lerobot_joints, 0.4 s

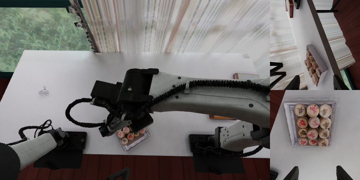R joints 78 101 85 -73 0 -45, 71 10 125, 1 2 -100, 84 54 1, 56. L joints -142 108 56 -57 -61 -21, -105 42 65, 67 -59 -46, -34 31 -89, 51. Camera -38 2 614, 41 2 -91, 2 -100 -1
{"right_j1.pos": 77.7, "right_j2.pos": 101.2, "right_j3.pos": 84.9, "right_j4.pos": -72.7, "right_j5.pos": 0.2, "right_j6.pos": -45.1, "right_grip.pos": 59, "left_j1.pos": -141.9, "left_j2.pos": 108.2, "left_j3.pos": 55.7, "left_j4.pos": -56.7, "left_j5.pos": -60.7, "left_j6.pos": -21.2, "left_grip.pos": 54}

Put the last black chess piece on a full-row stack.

{"right_j1.pos": 77.2, "right_j2.pos": 99.6, "right_j3.pos": 84.1, "right_j4.pos": -74.4, "right_j5.pos": 0.2, "right_j6.pos": -46.1, "right_grip.pos": 60, "left_j1.pos": -141.9, "left_j2.pos": 108.2, "left_j3.pos": 55.7, "left_j4.pos": -56.7, "left_j5.pos": -60.7, "left_j6.pos": -21.2, "left_grip.pos": 55}
